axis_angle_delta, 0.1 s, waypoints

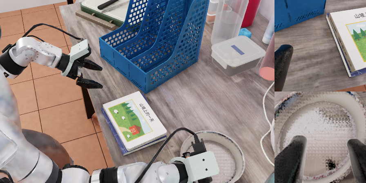R 396 -281 55, 84 -5 -54, -27 -90 -34, 40. L 301 111 94, 74 -38 -56, -39 -92 10, 78. Camera 68 -498 706, 36 59 -72, 86 -52 0

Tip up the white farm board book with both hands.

right position: -0.2 3.6 1.0; rotation: -0.47 -0.46 0.75 12.5; gripper: 4.2
left position: -0.8 -1.3 -0.5; rotation: 0.87 0.28 -0.41 8.4
